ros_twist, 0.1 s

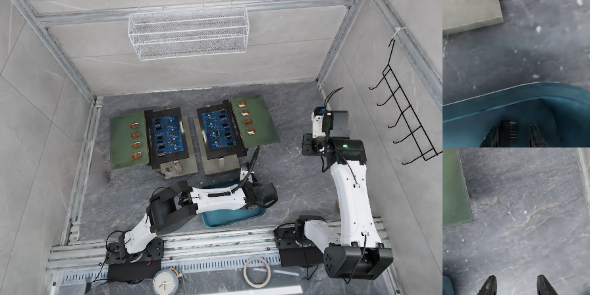R 268 -336 244, 55 -6 -83, -10 -99 1, 32. L 191 -114 23, 48 -3 -87, -8 -100 0, 27. Camera -112 -12 973, 47 -2 -88, -8 -100 -1

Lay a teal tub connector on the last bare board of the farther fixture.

right_twist: {linear: {x: 0.000, y: 0.000, z: 0.000}, angular: {x: 0.00, y: 0.00, z: 0.00}}
right_gripper: {position: 0.033}
left_twist: {linear: {x: 0.003, y: 0.001, z: 0.000}, angular: {x: 0.00, y: 0.00, z: 0.00}}
left_gripper: {position: 0.027}
